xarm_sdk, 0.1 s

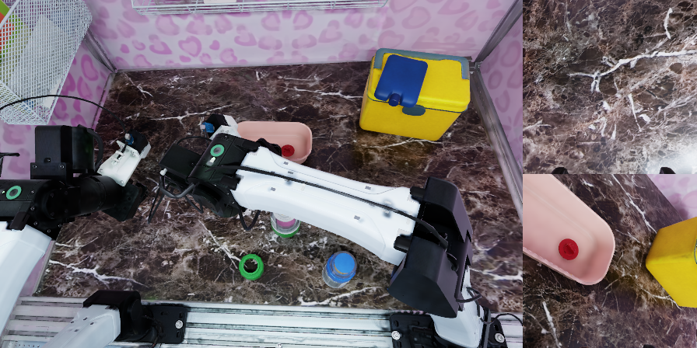R 293 27 204, 73 -29 -61, 27 -70 66, 28. L 237 301 174, 48 1 -88, -41 -88 -23, 51. Camera -4 -8 699, 46 9 -88, 4 -100 -8
right.set_servo_cartesian([292.7, 26.6, 203.7, 133.0, -26.0, 46.2])
right.set_gripper_position(260)
left.set_servo_cartesian([237.0, 301.5, 174.2, -165.2, -25.1, -31.1])
left.set_gripper_position(465)

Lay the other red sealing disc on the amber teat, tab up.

right.set_servo_cartesian([306.8, 22.8, 171.1, 140.7, -14.6, 48.6])
right.set_gripper_position(250)
left.set_gripper_position(477)
